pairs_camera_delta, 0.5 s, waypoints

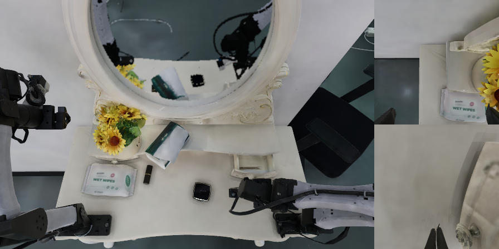R 261 249 880, 1 11 99, -1 -99 11, 0. L -412 -17 702, -1 3 100, 100 0 1, 92. Camera 928, 1 -49 -87

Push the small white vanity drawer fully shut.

R: position x=+1 y=-65 z=+32 rotation rx=+2.0 ry=-0.5 rz=+1.2 | L: position x=+0 y=+0 z=+0
